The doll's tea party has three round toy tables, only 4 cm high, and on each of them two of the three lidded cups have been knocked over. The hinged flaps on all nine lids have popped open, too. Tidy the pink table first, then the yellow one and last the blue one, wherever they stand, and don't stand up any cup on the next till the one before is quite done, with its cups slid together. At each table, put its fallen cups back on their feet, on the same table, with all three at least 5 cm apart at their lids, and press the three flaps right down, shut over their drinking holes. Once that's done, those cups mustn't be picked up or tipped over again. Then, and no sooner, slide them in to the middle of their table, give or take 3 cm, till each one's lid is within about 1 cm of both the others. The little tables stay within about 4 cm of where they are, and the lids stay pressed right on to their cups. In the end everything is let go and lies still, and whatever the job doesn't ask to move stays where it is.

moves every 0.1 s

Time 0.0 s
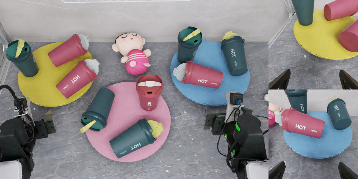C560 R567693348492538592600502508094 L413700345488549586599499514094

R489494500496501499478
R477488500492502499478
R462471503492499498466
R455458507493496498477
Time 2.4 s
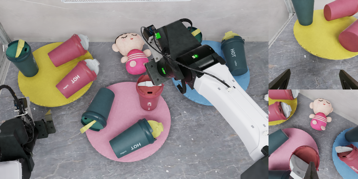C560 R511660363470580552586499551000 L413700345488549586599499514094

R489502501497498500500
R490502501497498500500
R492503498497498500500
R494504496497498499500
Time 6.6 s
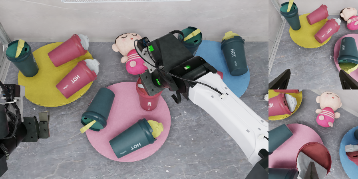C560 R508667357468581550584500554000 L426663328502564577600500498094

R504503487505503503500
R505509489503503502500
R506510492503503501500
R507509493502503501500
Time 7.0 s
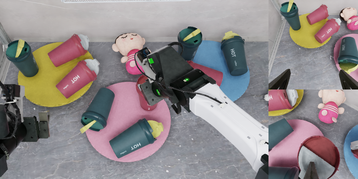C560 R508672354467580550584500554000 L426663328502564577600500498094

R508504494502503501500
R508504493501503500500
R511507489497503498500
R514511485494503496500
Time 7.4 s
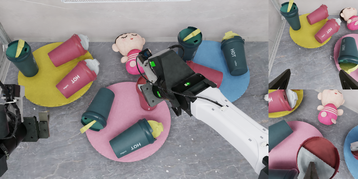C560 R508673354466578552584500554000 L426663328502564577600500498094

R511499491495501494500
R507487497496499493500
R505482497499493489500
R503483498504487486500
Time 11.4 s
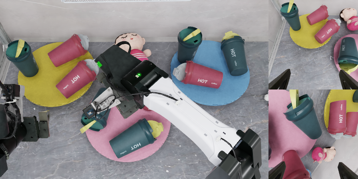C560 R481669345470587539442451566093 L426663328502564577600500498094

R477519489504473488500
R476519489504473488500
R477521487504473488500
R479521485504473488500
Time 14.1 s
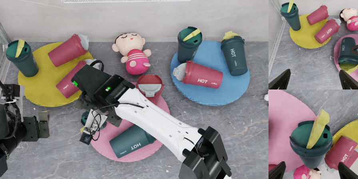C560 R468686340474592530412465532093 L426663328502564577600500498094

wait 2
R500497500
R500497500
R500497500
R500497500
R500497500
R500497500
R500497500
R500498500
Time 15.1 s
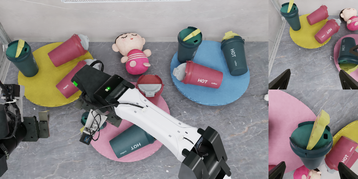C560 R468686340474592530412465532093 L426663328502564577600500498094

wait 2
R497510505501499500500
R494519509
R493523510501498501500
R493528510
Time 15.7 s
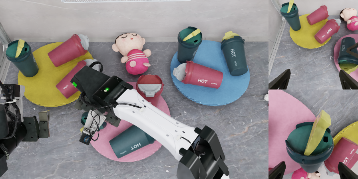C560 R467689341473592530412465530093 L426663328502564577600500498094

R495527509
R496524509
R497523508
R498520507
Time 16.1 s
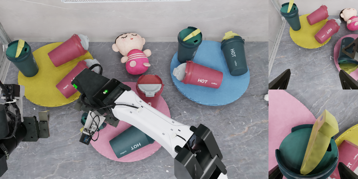C560 R465694343472591530412464529093 L426663328502564577600500498094

R499519505
R499519505
R499520505499501498500
R499521505
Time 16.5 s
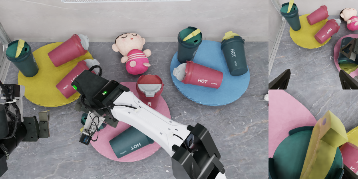C560 R464697344473591530411464529093 L426663328502564577600500498094

R499517505
R501510504
R500503504
R500500504
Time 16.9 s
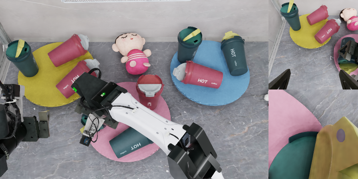C560 R464700344474592529411466530093 L426663328502564577600500498094

R500501504
R501501504
R501501504
R500501503
R500501503
R500501502
hold
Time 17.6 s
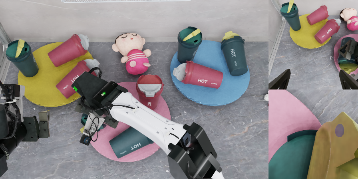C560 R464700344474592529411465530093 L426663328502564577600500498094

hold
hold
hold
hold
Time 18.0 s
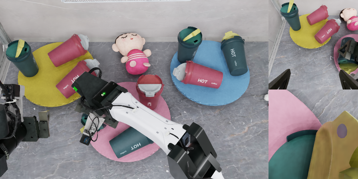C560 R464701345474592530411465530093 L426663328502564577600500498094

hold
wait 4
R500500500500500500461
R500500500500500501461
R500500500500500500474
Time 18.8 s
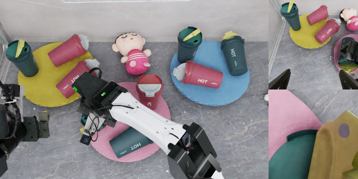C560 R464701345474592530411465530080 L426663328502564577600500498094

R500500500500500500474
R500500500500500500474
R504483494498501500490
R507467489496502499490
R507446485495506504490
R504430483495510511490
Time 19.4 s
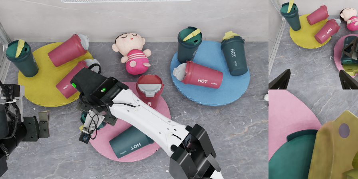C560 R465695344475593528412466533080 L426663328502564577600500498094

R504442481492514515490
R504447481490517518490
R502449484490519521490
R499453489490521523490
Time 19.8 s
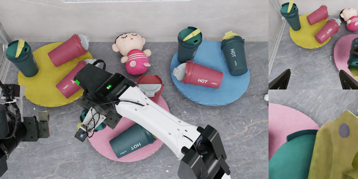C560 R468687339470593523422463550080 L426663328502564577600500498094

R496458493491522524490
R493461494491522524490
R491461495492522525490
R489459496492522526490
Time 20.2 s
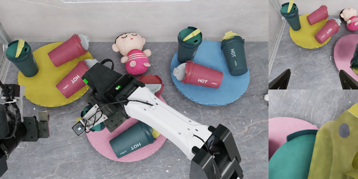C560 R470686337463591521441460570080 L426663328502564577600500498094

R489457497493523527490
R488455499494523527490
R488455501494523528490
R487455502495523528490
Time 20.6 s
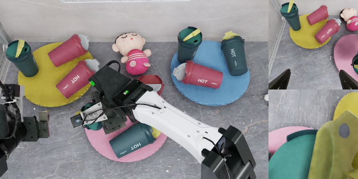C560 R470684336455586523465460585080 L426663328502564577600500498094

R487455503495523528490
R487455505495522528490
R486454506496522529490
R487453507497522529490
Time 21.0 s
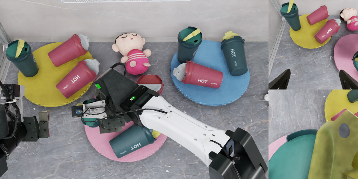C560 R469683337448581528492463593080 L426663328502564577600500498094

R487452508497523530490
R487450510498523530490
R487449512499523530490
R488449513499523530490
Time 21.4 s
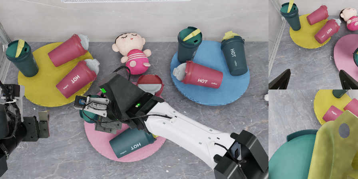C560 R469682338442574534519471594080 L426663328502564577600500498094

R489450513500524530490
R490451513500524530490
R491454514501524530490
R492455515502524531490
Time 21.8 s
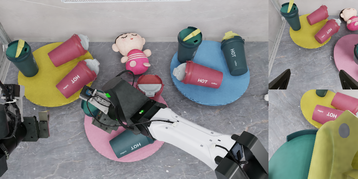C560 R469683341441567544545482588080 L426663328502564577600500498094

R493459515502523531490
R494462514502523532490
R494466512505519528490
R494468510507514524490
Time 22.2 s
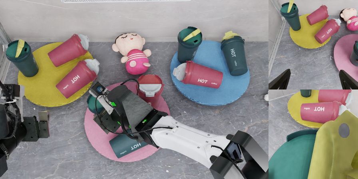C560 R472687344442561554564494576080 L426663328502564577600500498094

R492467508509510521490
R493471505508507517490
R493474503508506514490
R494477502507505512490
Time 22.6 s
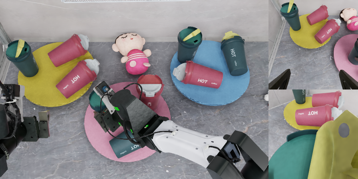C560 R472687346441554560570497571080 L426663328502564577600500498094

R494480501506504511490
R494483501506503510490
R494483500505503509490
R495483502505502508490
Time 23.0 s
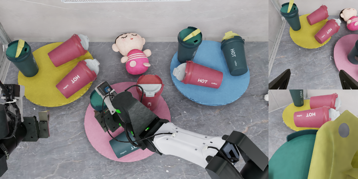C560 R472687347441551563572499569080 L426663328502564577600500498094

R496483503505502508490
R495484503505502507490
R495483503505502507490
R495483502505501507490
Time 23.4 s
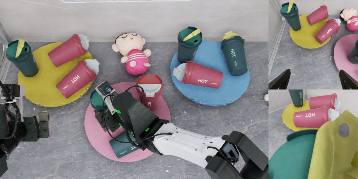C560 R473687347441551563573499569080 L426663328502564577600500498094

R495483503505501507490
R495484502505501507490
R494483502505501506490
R495483502505501506490
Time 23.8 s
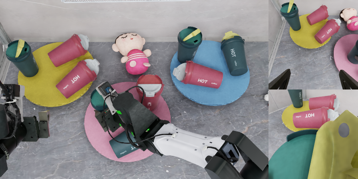C560 R473687347441549564573499568080 L426663328502564577600500498094

R495484502504501505490
R495486501503500505490
R496489500502500503490
R497492499
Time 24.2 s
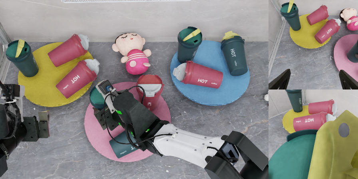C560 R472685348440546566574500567080 L426663328502564577600500498094

R498494498
R499495499
R500495500
R501495501
R500495501
R500495501
R500496500
R500496501
R500496500
R500496500
R500496500
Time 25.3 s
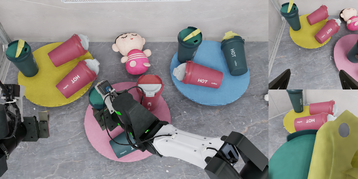C560 R471684347440545566574500568080 L426663328502564577600500498094

R500496500
R500498500
hold
hold
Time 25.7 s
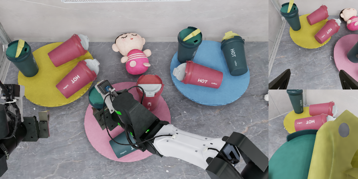C560 R471683347440545566574500568080 L426663328502564577600500498094

hold
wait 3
R499509501
R499518501
R499518501
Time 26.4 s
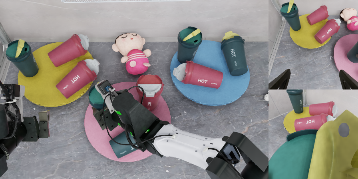C560 R471683347439544566574500568080 L426663328502564577600500498094

R500519501
R501522500
R502524499
R502525499
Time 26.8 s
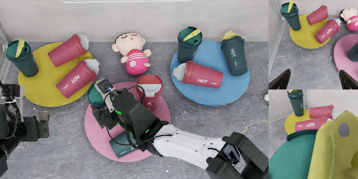C560 R471682348439542567574500568080 L426663328502564577600500498094

R502526498498500498490
R502525498498500497490
R502519498498500498490
R501507500499500499514
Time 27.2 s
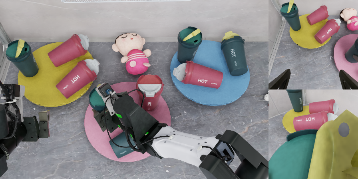C560 R471687348439544566574500567080 L426663328502564577600500498094

R501504499499500499514
R501503499499499499513
R502506498
R502508498498500498500
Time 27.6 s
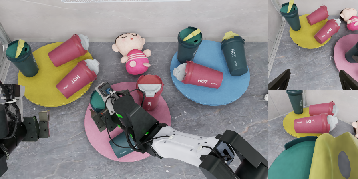C560 R471686348439542567574500567093 L426663328502564577600500498094

R502508498498500498500
R502508498498500498500
R502507498498500498500
R511503486495496494500
R519498475492492491500
R519496476493492492500
R517473481495494494500
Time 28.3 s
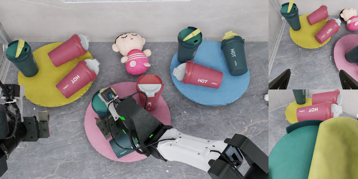C560 R475689342439551560571501571093 L426663328502564577600500498094

R517457489496496496500
R524455489493503493500
R528452489492508492500
R525447486491514492500
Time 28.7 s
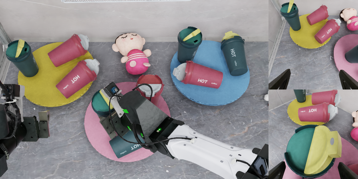C560 R480678339444559558572502569093 L426663328502564577600500498094

R524447484490518491500
R506457491491518490500
R494468497492515491500
R493484502494512492500
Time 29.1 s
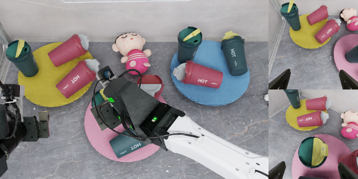C560 R478662338454564561581503559093 L426663328502564577600500498094

R490497510495509493500
R486496515497506494500
R485491514500504497460
R489490509501502499460
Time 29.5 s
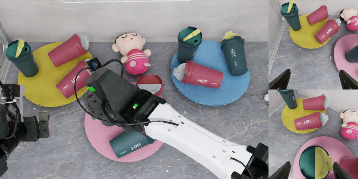C560 R473662343460569561584501554064 L426663328502564577600500498094

R499494502501501499460
R500495500501501499460
R499494501501501500460
R499493501501501500474
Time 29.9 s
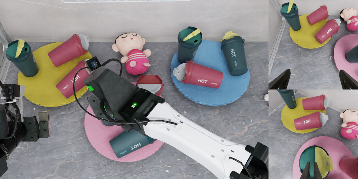C560 R473662343460569560584501554004 L426663328502564577600500498094

R499494501501501500492
R499493501
R499493501
R499495500
